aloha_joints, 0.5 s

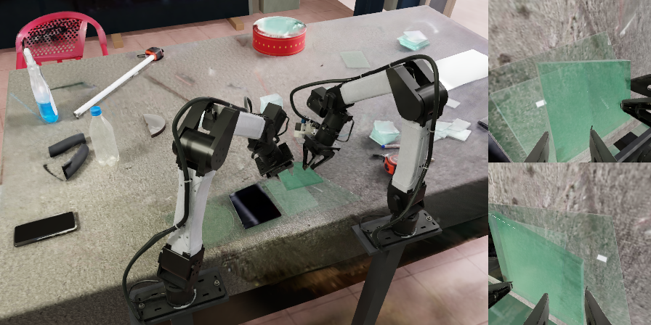R joints 14 98 60 -49 -24 4, 273 -162 57, -4 42 -91, 18 -89 -42, 31. L joints -49 112 77 -30 16 -47, 259 -74 59, 6 -48 -88, -12 -87 47, 34. Camera -571 351 891, 72 -26 -65, -34 -94 0
[-0.863, 1.961, 1.336, -0.520, 0.278, -0.819, 0.37, 0.239, 1.703, 1.039, -0.852, -0.419, 0.062, 0.33]

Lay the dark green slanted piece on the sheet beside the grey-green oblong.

[-1.050, 2.005, 1.439, -0.449, 0.214, -1.079, 0.36, 0.063, 1.562, 0.898, -0.975, -0.553, -0.256, 0.32]
